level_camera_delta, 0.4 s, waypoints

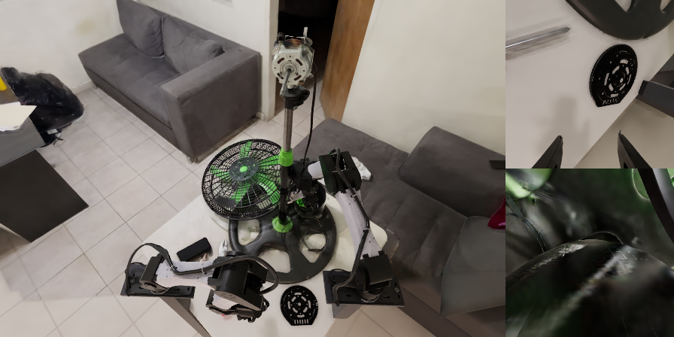R 222 1101 697, 2 99 10, -25 -10 96, 55. L 3 1080 236, 54 83 16, 80 -56 22, 47. Camera 1200, -2 78 63, 100 3 0

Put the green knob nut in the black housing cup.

R501503501500499502494 L500500500500500500501
